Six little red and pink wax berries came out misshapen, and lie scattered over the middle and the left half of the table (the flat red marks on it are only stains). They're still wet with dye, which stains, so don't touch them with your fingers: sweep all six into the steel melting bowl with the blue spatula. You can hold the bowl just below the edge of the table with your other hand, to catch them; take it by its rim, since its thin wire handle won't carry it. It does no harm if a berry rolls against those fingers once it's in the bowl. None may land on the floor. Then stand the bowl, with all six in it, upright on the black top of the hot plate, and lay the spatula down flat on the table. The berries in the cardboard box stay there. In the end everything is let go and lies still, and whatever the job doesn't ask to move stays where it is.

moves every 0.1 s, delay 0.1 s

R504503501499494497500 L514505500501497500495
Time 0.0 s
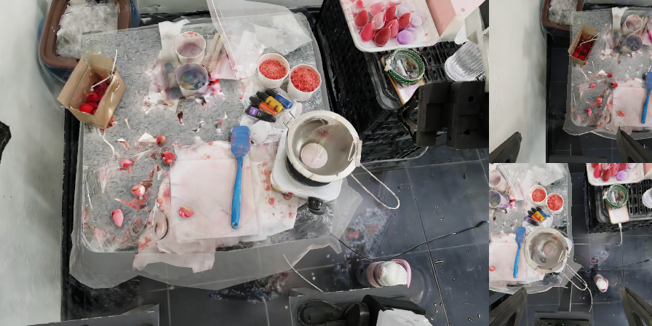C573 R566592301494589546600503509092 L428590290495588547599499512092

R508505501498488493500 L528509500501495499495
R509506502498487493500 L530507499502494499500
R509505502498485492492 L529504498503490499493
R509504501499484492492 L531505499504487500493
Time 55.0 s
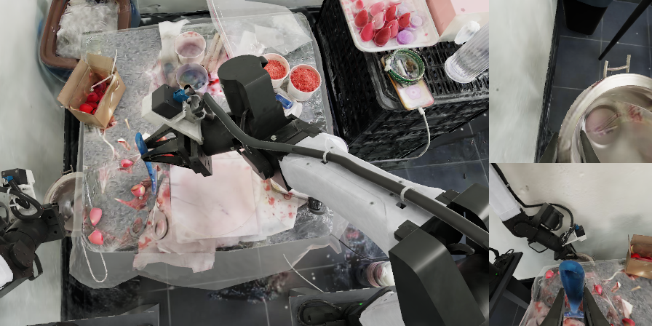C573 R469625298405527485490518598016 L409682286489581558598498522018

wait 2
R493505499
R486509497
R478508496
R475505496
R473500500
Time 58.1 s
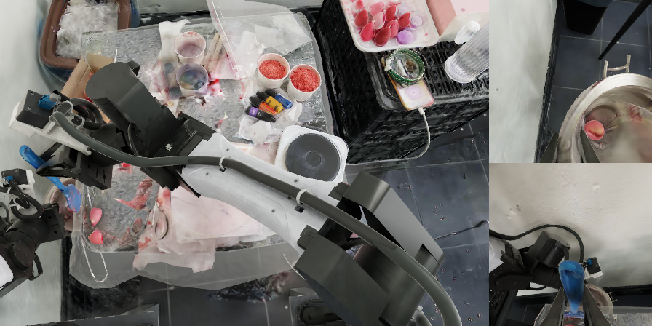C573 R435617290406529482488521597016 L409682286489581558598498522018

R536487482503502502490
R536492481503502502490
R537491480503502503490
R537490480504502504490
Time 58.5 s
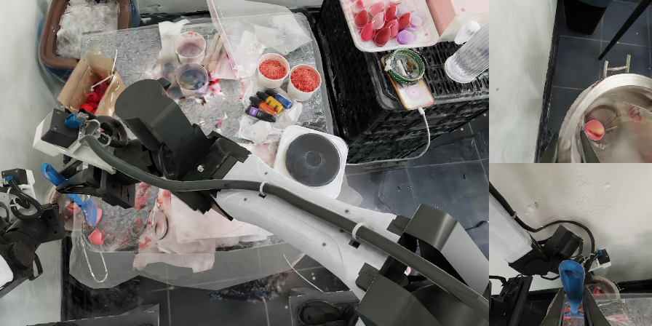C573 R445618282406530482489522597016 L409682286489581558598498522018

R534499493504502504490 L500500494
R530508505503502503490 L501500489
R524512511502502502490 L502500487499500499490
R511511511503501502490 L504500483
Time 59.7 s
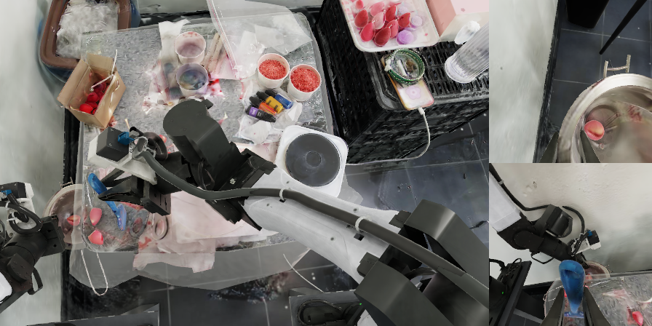C573 R454628283406529483489522597016 L410682279489582556597497523018

R490495507503502502490 L504498488
R492494506503502502490 L505499490
R493493505503502502490 L504499492
R494493504503502502490 L504499494
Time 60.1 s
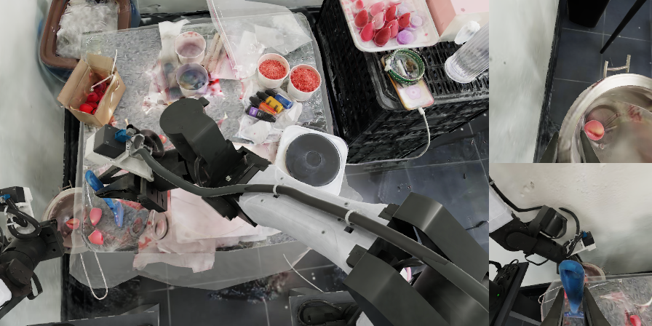C573 R452629284406528483489522597016 L410682277488582556597498524018

R494493504503502502490 L504499494
R494493504503502502490 L504499494
R494493504503502501490 L504499494
R495493504503502501490 L504499494
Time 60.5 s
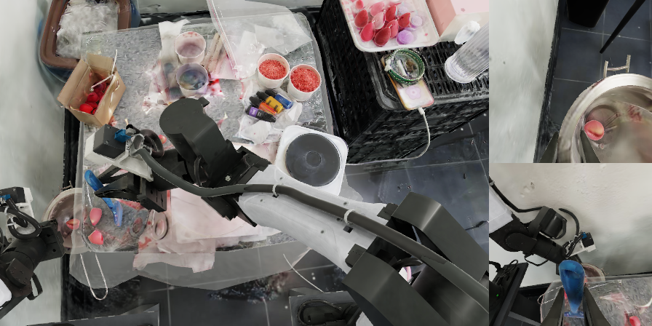C573 R452629284405528483489521597016 L410682277489582556597498523018

R495493504503502501490 L504499494
R495494503503502501490 L503498496
R495494503503502501490 L501498499
R495494503503502501490
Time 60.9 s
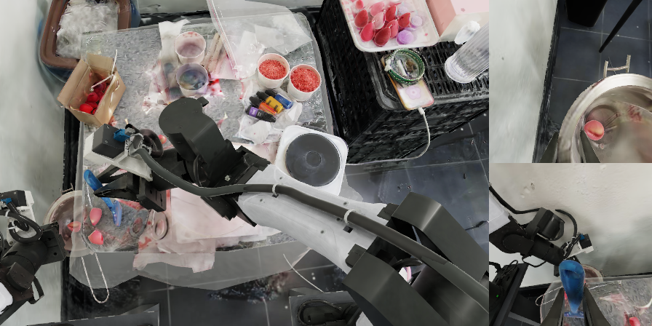C573 R452628284405528483489521597016 L411682276489582556597497523018

R495494504503502501490
R496494504503502501490
R497495503502502501490
R497496503
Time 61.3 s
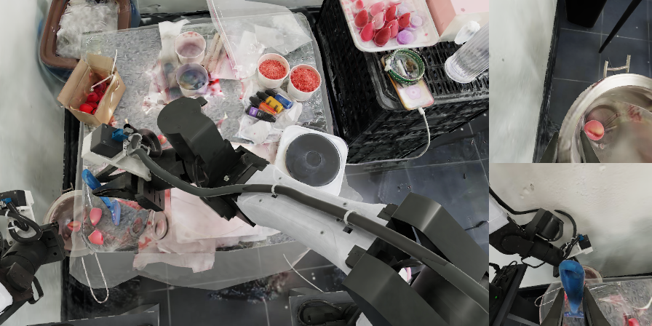C573 R452628285405528484490520597016 L411682276489582557597497523018

R497496503
R497496502
R497496502
R497496502
R497496502
R497496502
R498496502
R499496502
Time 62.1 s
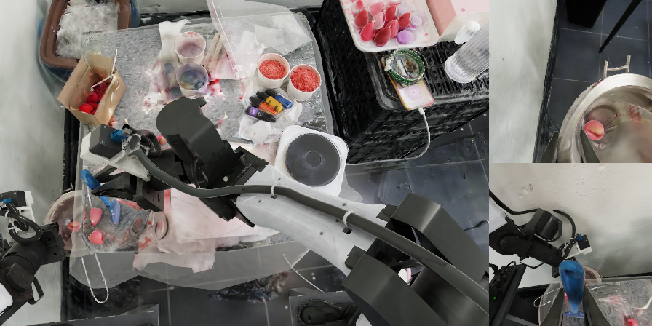C573 R451628285405528485490519598016 L411682276489582557597497523018

R499497502
R499497501
R499497501
R500498501
R500498501
R493499501
R487501501
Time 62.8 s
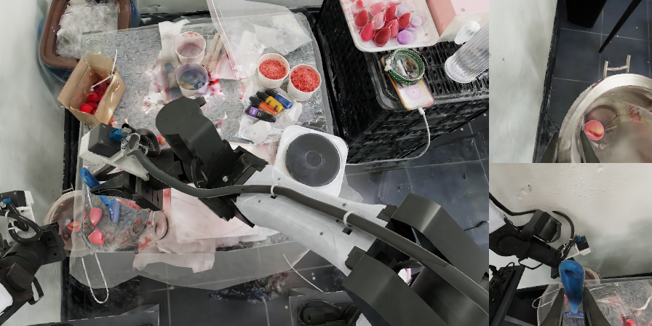C573 R451627285405528486491519598016 L411682276489582557597497523018

R482502500
R481503499
R481501499
R480499500
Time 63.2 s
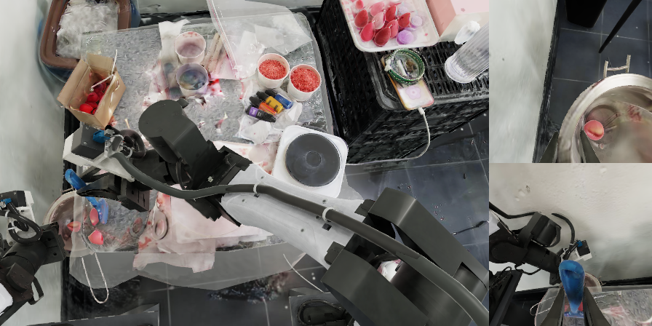C573 R445628285405528485490519598016 L411682276489582557597497523018

R480499500
R481500501
R481501500
R481502500
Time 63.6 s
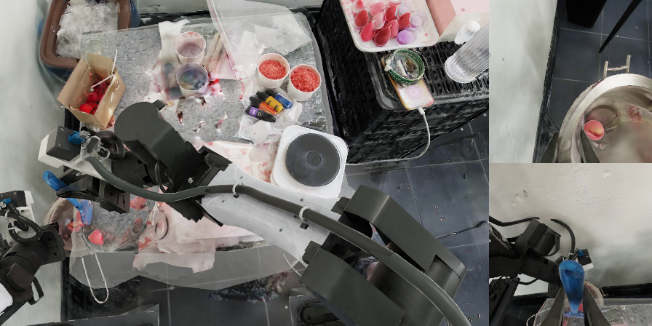C573 R438627284405527485490518598016 L411682276489582557597497523018

R481502500
R481503500
R488503501
R495503502
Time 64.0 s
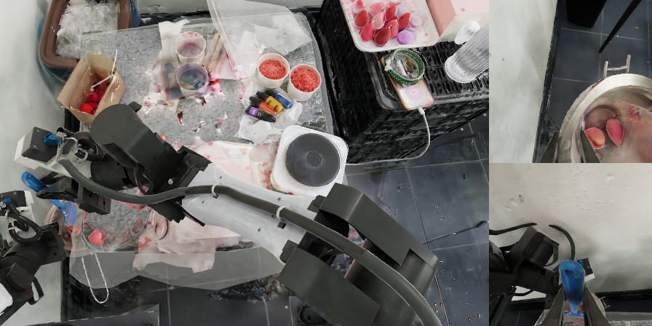C573 R432627283405527485490518598016 L411682276489582557597497523018

R504490503
R508476503
R515462500501503501490
R521445497503505504490
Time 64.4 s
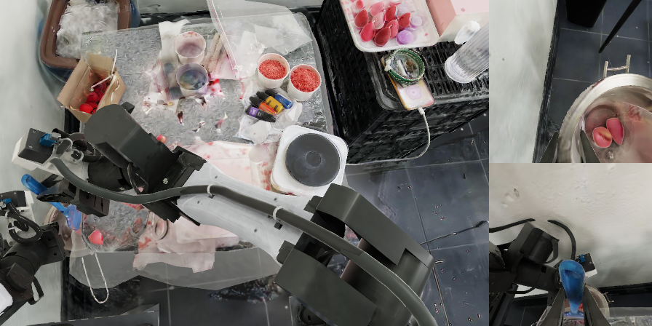C573 R432629283406532484491522597016 L411682276489582557597497523018

R523441496504506506490
R530463487502510503490
R534490480500515500490
R532505477499516498490
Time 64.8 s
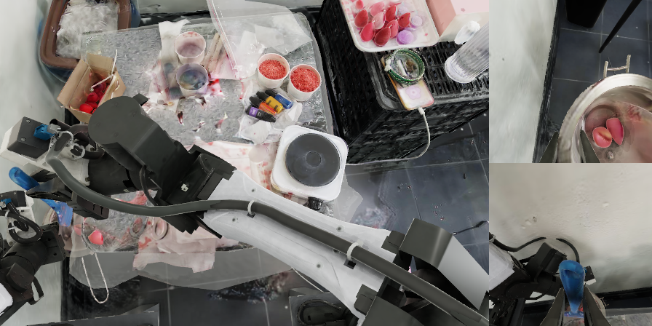C573 R440613278404527493498517598016 L411682276489582557597497523018

R531504477499519499490
R533501479499521500490
R532500483500521500490
R535506490500519500490
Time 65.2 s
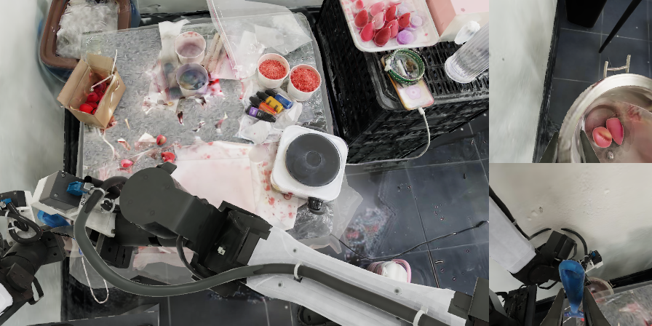C573 R447614268404528505510517598016 L411682276489582557597497523018

R538514496500517500490
R537519498499514500490
R523521504500510500490 L501500496
R511521510500506500490 L501500492499500499490
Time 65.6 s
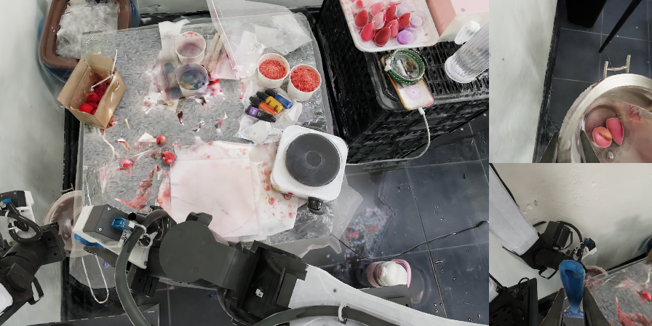C573 R457618264406528518523517596016 L411682276489582557597497523018

R505522512500504499490 L502500490
R504528511499503496490 L501500493
R502525510498502496490 L502500494
R501518511499502497490 L503501494
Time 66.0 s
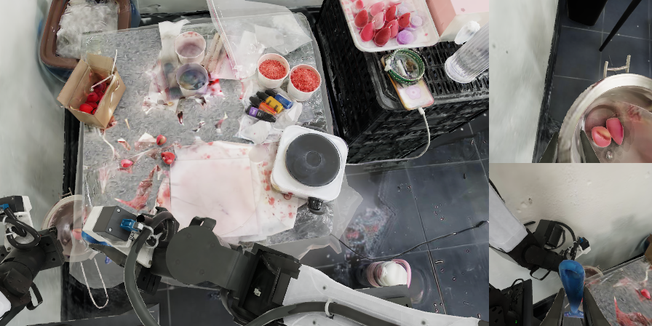C573 R456622266406526520525517595016 L411681273489582556597497524018

R500514510499502498490 L503501493
R499510510 L503501494
R498507510 L503500494
R497504511 L503500494499501499490
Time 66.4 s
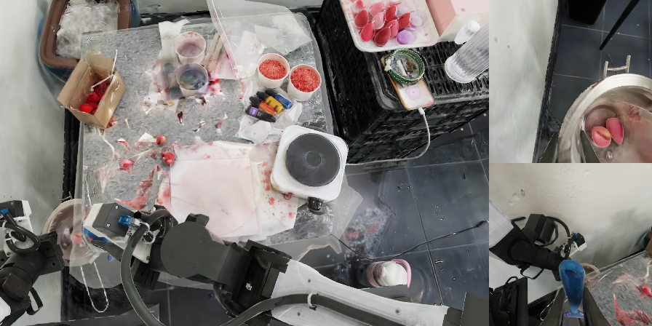C573 R455627267406529520526517595016 L411681271489582556597497524018

R497500510 L502500496
R499497509 L501500498
R501496508
R501497508
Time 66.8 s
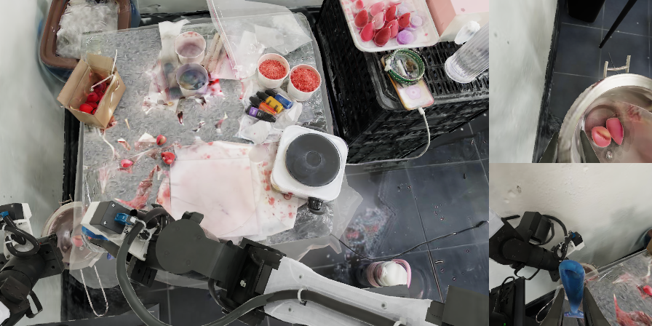C573 R454628267407529520526517595016 L411681270490583556597497523018

R501497508
R501497508
R502497508
R502496508
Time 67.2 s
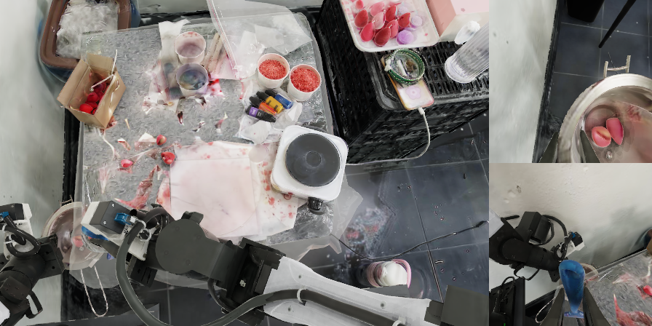C573 R454628268407529521527517595016 L412681270490583556597496523018

R501497505
R501497504
R501497504
R501498504
R501498504
R501498504
R501498504
R501498504
R501498503
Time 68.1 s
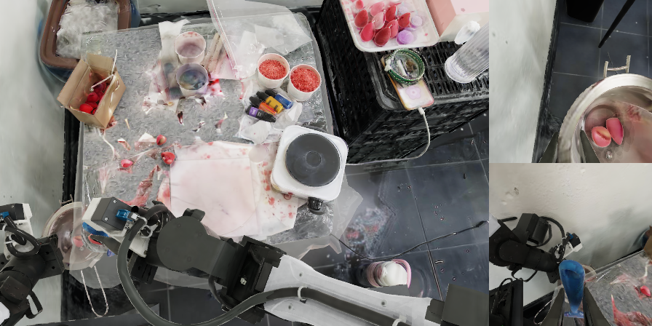C573 R454628269407529522527517595016 L412681270490583556597496523018

R500498501
hold
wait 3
R494501502
R488502504
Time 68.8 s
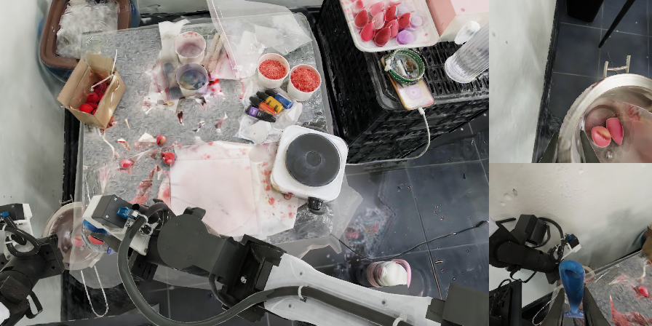C573 R454627270407528522528517595016 L412681270490583556597496523018

R484503505
R483504504
R483502503
R482502503
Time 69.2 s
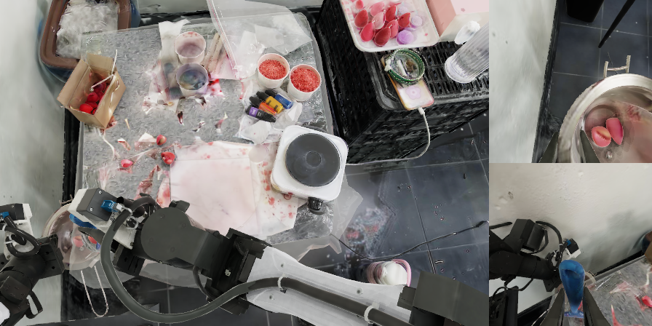C573 R448627272407528522528517595016 L412681270490583556597496523018

R482502502
R482504502
R482504503
R482504502
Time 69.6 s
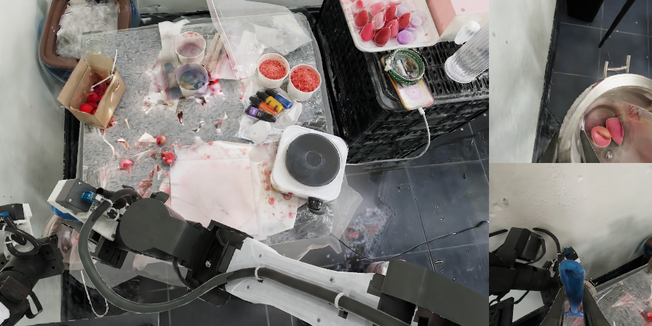C573 R443626274406527522527517595016 L412681270490583556597496523018

R482505501
R482507501
R482507500
R482507499
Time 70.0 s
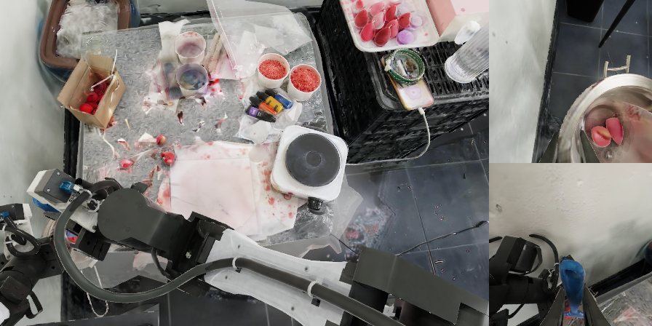C573 R437626277406526522527517595016 L412681270490583556597496523018

R487506497
R493506494
R502493491
R507479490
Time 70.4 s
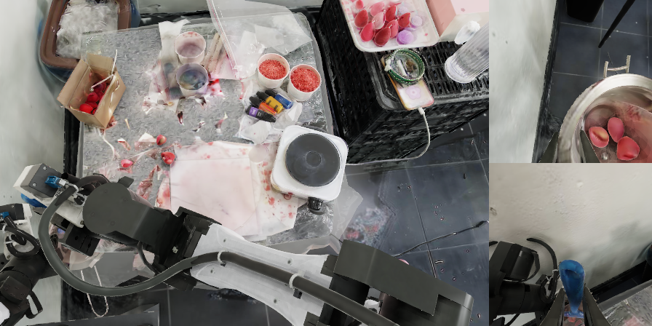C573 R433627278406527522527517595016 L412681270490583556597496523018

R514463494500498500490
R518444498502497504490
R517444501503496506490
R522463512502493505490
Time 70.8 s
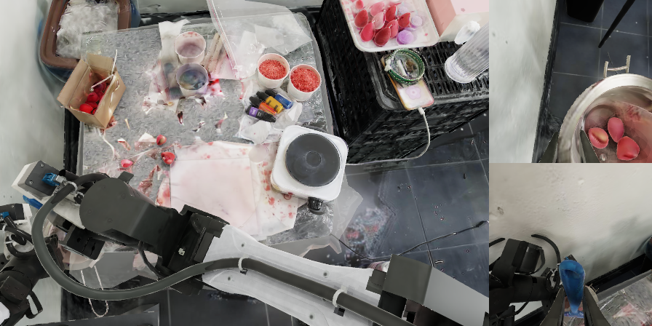C573 R438620277407532521527518595016 L412681270490583556597496523018

R526482520502489503490
R530495524502486500490
R521497509502487500490
R520495505502485501490 L500501506
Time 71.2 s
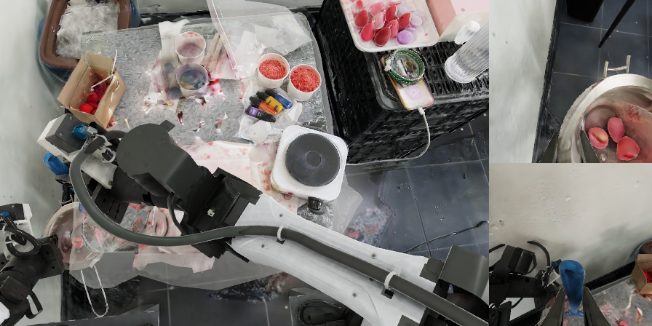C573 R446615288406530517523519595016 L412681270490583556597496523018

R522495508502483502490 L499501512500501499490
R528495517502482502490 L497500517
R519494510503486502490 L495498517
R517499507502484501490 L495498517
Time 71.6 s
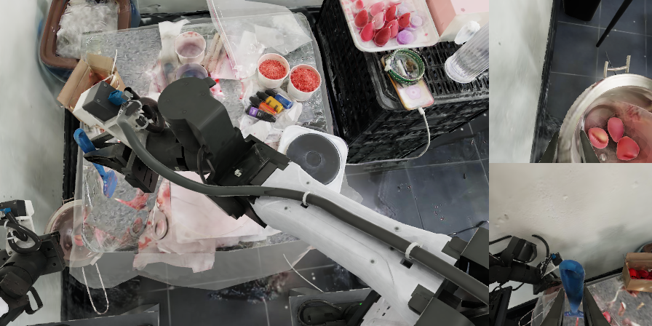C573 R455613297404528506512519597016 L412682273493583555598494521018

R519505510501483500490 L495499518501500501490
R525506520501482501490 L494499521
R518504512502486502490 L494498517
R517509505503487503490 L495498518
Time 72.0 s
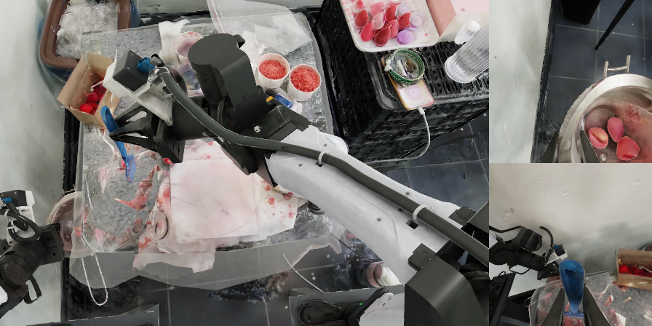C573 R462615304404529496502521598016 L412682276493583556598494520018

R520516504502488502490 L495499520500500500490
R521521507501490501490 L495499522
R509526512502493501490 L494499525
R494526512503494502490 L496500526500500500490
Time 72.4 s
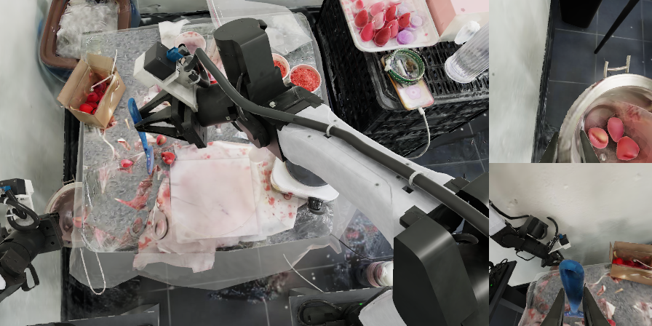C573 R468620309405528489495521598016 L410682283494582556598494519018

R490519506502495502490 L497500520
R486516501500496501490 L497500521
R480510498500497501490 L497500523500500500490
R483507497 L497500519
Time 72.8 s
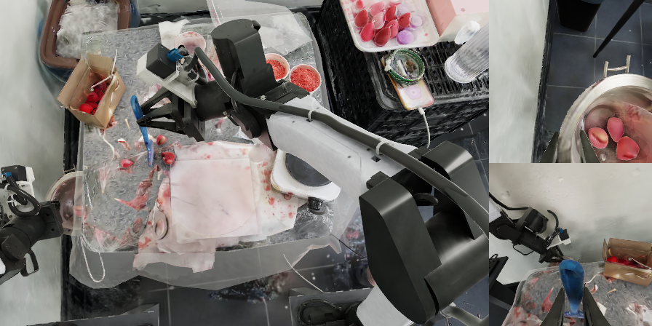C573 R465625314404526488493517598016 L410683289496582556598493518018

R488508492497497499490 L497499520
R493507493497498498490 L498500519
R495505494 L498501521500500500490
R495506493 L498500515
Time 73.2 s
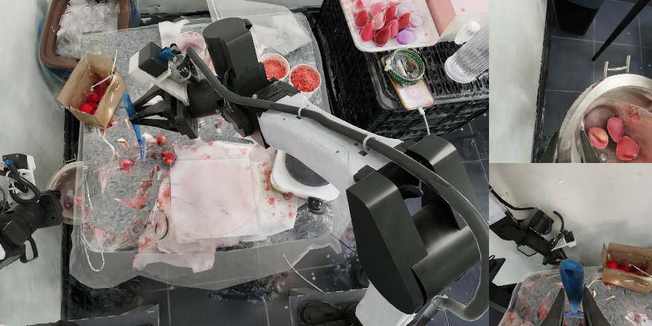C573 R463625313404526487491517598016 L409683294496582557598492517018

R495507493 L499500513
R495507493 L500500512
R495507493 L499500514
R495507493498499499490 L498499514499500500490
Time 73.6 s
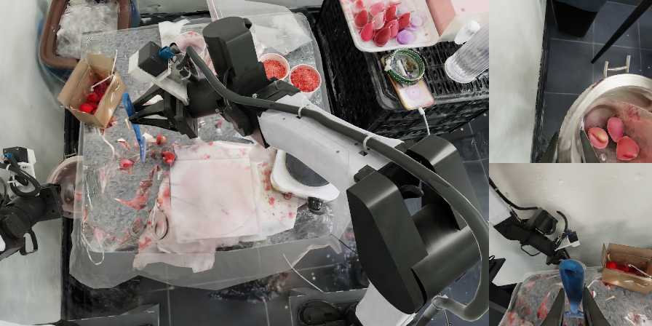C573 R463625313404526487491517598016 L409683297497582557598492517018

R495507493 L498499514
R497507494 L498499515
R498508495498499498490 L500499512
R498508495 L500500508
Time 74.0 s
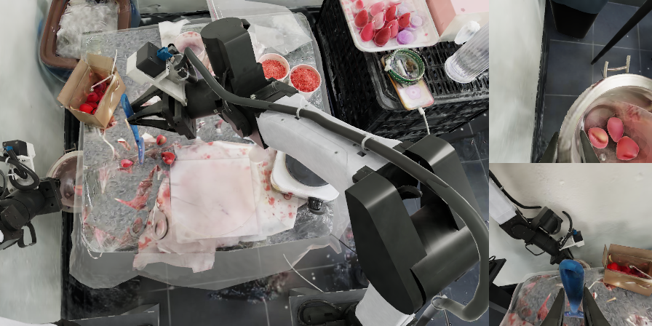C573 R462625313404526487491517598016 L408683300498582556598491516018

R498508495 L500500505
R498506495 L500500505
R498506495 L500499506
R498506495 L500499505
R498506495 L500499506
R498506495 L500499506
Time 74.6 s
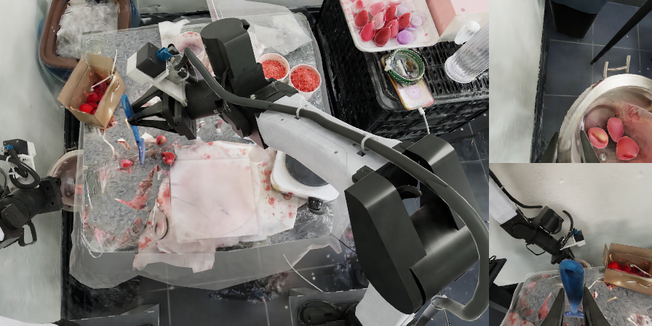C573 R462626313404526486491518598016 L408683300498583556598491517018

R498506496 L500499506
R499505497 L500499506
R500505499 L500499506
R500504499 L499499504
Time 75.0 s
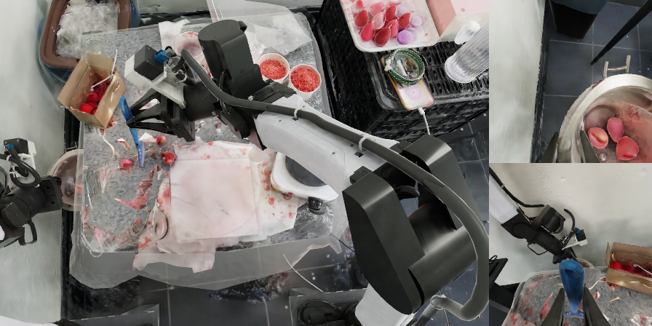C573 R462626312405526486490519598016 L408683300498583556598491516018

R500504499 L499500502
R500503499
R500503499
R500503499
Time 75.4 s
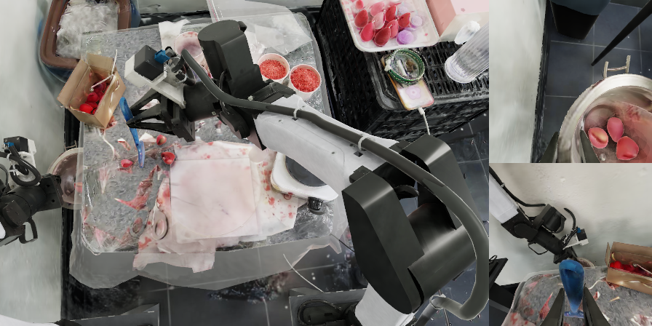C573 R462626312405527486490519598016 L408683301497583556598492517018

R500503499
R500503499
R500503499
R500502499
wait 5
R494504497
R487506496
R481505496
